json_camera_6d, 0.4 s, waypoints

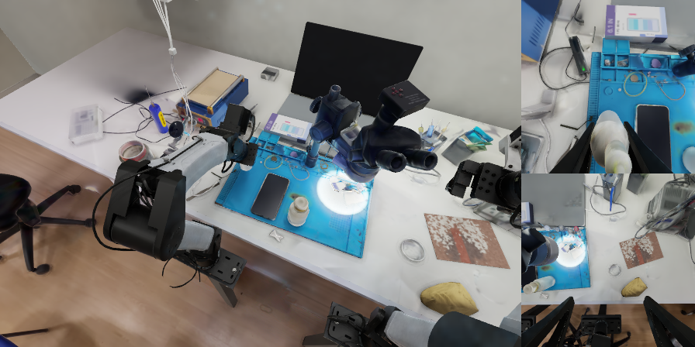R 426 44 474, 17 19 97, 90 37 -23, 95. L -47 -61 777, 17 4 98, 95 26 -18, 40. Camera 719, 1 -58 -81
{"right": {"position": [0.426, 0.044, 0.474], "rotation": [0.401, -0.910, 0.106, 0.900, 0.369, -0.233], "gripper": 0.095}, "left": {"position": [-0.047, -0.061, 0.777], "rotation": [0.266, -0.964, -0.004, 0.948, 0.262, -0.179], "gripper": 0.040}}

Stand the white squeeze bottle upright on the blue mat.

{"right": {"position": [0.426, 0.044, 0.474], "rotation": [0.401, -0.910, 0.106, 0.900, 0.369, -0.233], "gripper": 0.095}, "left": {"position": [-0.039, -0.053, 0.807], "rotation": [0.275, -0.961, -0.036, 0.943, 0.277, -0.184], "gripper": 0.000}}
